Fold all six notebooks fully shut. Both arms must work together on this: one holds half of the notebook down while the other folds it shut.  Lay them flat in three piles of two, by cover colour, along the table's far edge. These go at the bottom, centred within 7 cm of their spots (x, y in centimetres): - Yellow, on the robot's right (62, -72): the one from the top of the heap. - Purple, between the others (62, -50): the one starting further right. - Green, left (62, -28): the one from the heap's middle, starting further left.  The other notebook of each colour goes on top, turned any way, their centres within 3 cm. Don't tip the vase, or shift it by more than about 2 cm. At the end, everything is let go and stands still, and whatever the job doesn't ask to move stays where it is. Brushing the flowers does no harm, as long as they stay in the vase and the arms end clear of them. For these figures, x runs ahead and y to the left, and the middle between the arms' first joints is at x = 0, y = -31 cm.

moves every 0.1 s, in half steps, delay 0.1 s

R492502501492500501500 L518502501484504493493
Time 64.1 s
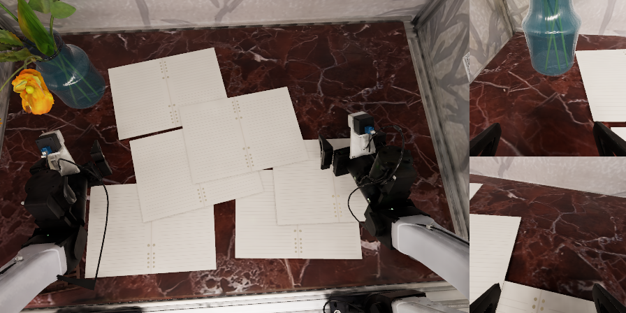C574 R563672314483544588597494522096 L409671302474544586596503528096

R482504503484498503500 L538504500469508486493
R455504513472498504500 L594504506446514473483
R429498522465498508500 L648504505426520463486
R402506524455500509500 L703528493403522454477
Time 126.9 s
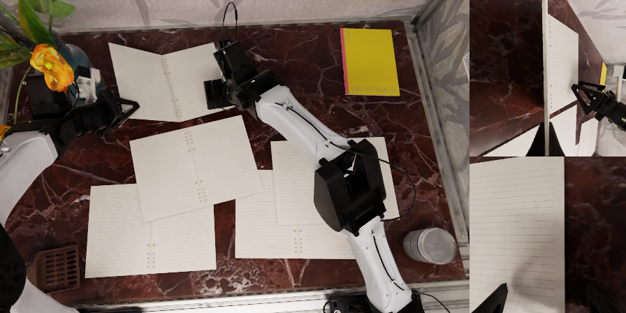C574 R494688347474584547595514527082 L443673329558562553561424522002

R499460518510502503500 L504502498
R495460518512500505500 L504502496
R491460519511500509500 L504502496
R489462517511500509500 L504502496
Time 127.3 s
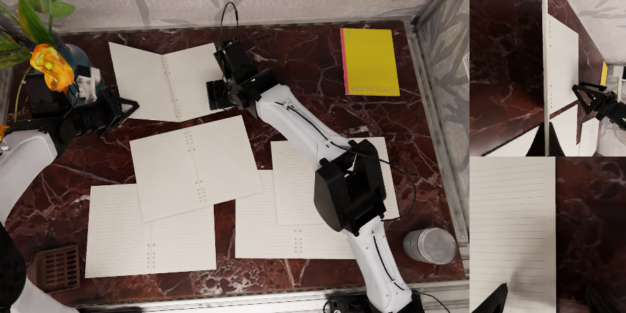C574 R496688347477585547596512526082 L442673329558562552562424521002

R487462517511498509500 L504502496
R487464515509498509500 L504502496
R489466511508498506500 L502502496
R492470507508498506500 L502502498
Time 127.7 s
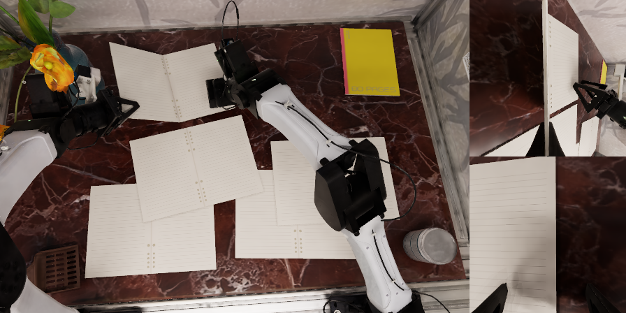C574 R495686348476584549596513526082 L443673329559562552561424521002

R492474505506498504500
R494482502
hold
R500512494
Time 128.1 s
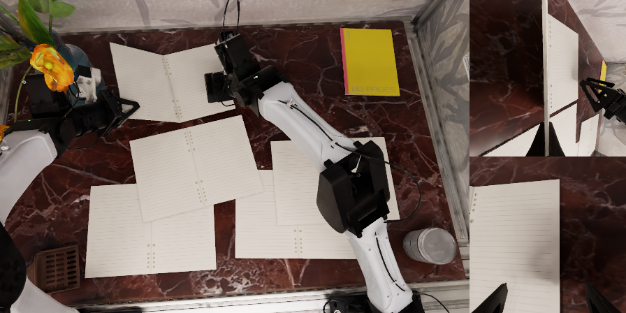C574 R494681350473581552595514527082 L443673329559562552561424521002

R500514494
R502514494
R502514494
R502514494
R502514494
R502512494
R502512494
R502512496
R500510496
R500506498
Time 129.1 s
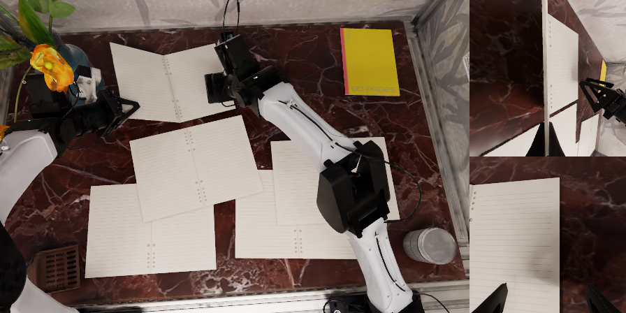C574 R494682349474582552595514527082 L443673329559562552561424521002

R500508498
R500506498
R500506498
R500506498
R500506498
R500506498
R500506500
R500504500
R500504500
R500504500
R519472513516492495500 L514494493488500497498
R538440526533482492500 L529484488478500493498
R551414511545472483500 L539464488478498493498
R552368507559466482500 L549450487482498493498
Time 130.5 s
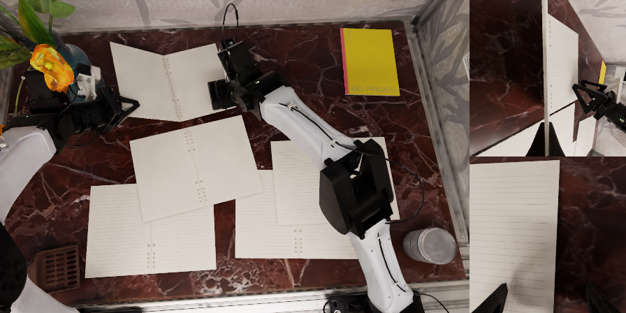C574 R499686347475582551593507535082 L444671329560563549560424525002

R547350481570460474494 L564452476484496495498
R541352460574456471494 L568454466486494497498
R548370435577454461492 L577452453488494497498
R553382421577454455495 L584450445490494497498
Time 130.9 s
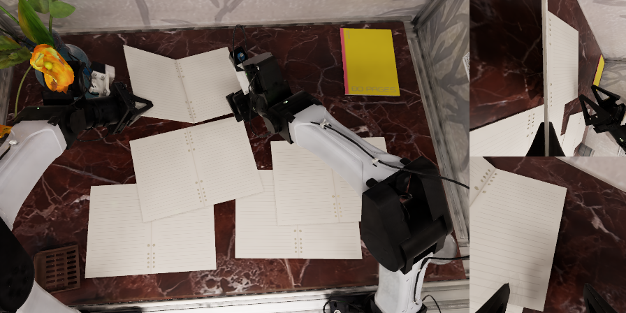C574 R511673337474572564583482553075 L456667325562566542558425532002

R556396403577456447493 L584448439494494496498
R559402397578458443495 L582448439496494496498
R561412398576462441493 L576450437498496496498
R560422400576466441495 L570452436498496496498
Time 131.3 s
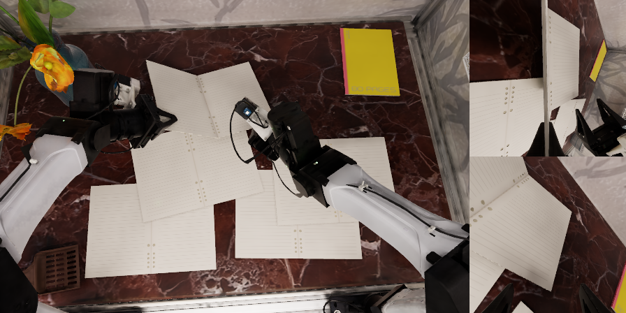C574 R521666315475560576556445562066 L471664314564568536557427537002

R554432411572472442493 L558458436496498496498
R547444419570476442495 L548462433494500496498
R534452438565480448494 L534466442492502494498
R527462452561484454500 L523470447493504492498
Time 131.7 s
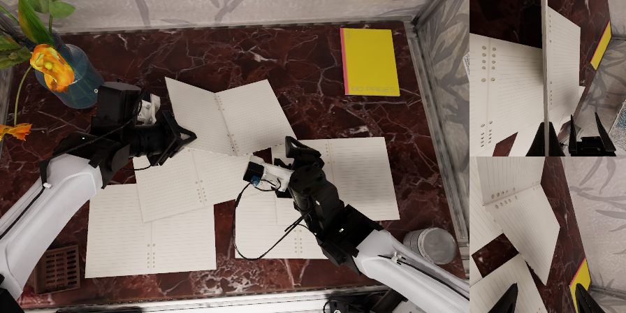C574 R529664297475545586522416551059 L480662303566569530557428541002

R518476475553488461495 L502482476494500496498
R510486493546490467500 L488492495498498500498
R503502508532494474500 L488492499
R499522516517496479500 L492490498
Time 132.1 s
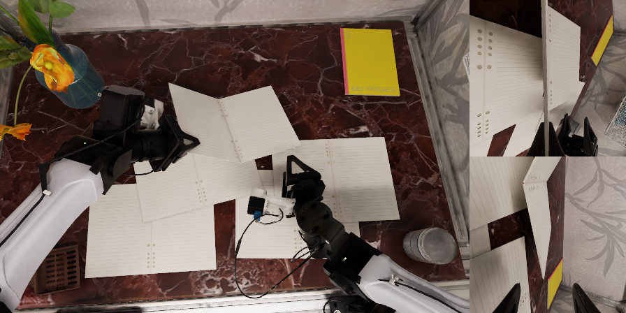C574 R532668292476537590496407537054 L481661302567569529556428542002

R497506514513498491500 L492490499
R499488512512500499500 L492490499
R498472508514502507500 L492492499
R500476506512502507500 L494492500
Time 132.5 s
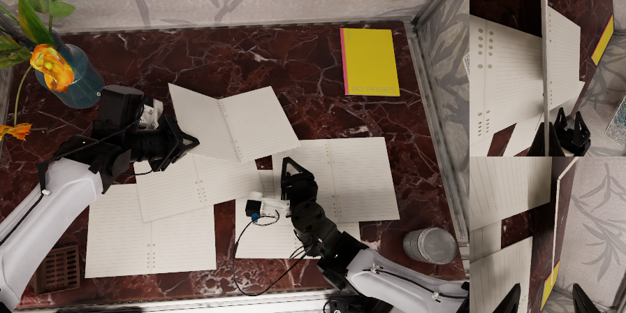C574 R531671293476537590489407535054 L480661302567569528556429542002

R502480504508504506500 L494492500
R504484504508504506500 L496492500
R504486504506504504500 L496494500
R502488502504502504500 L496494500
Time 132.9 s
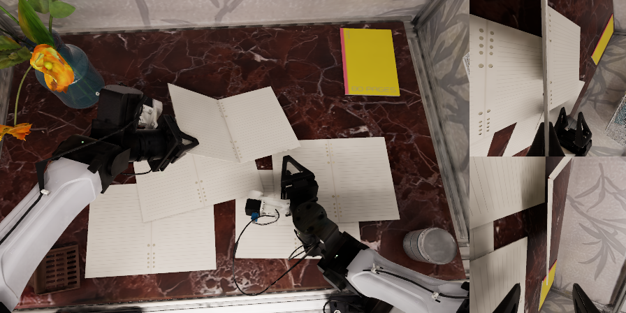C574 R531670294476534591491406533054 L480661302567569528556429542002

R502492502 L496494500
R500496500 L498494500
R500496500 L498496502
R500496500 L500496502
